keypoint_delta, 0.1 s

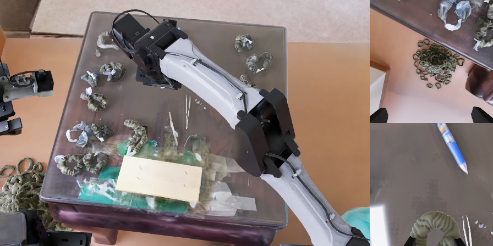R -46 762 497, 9 90 42, 98 -1 -19, 34. L -360 684 361, 0 99 13, 34 12 -93, 92. Camera 843, 0 90 44, 100 0 0

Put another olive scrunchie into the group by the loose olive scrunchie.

R503498498503499500494499502 L500500500502500496499500504
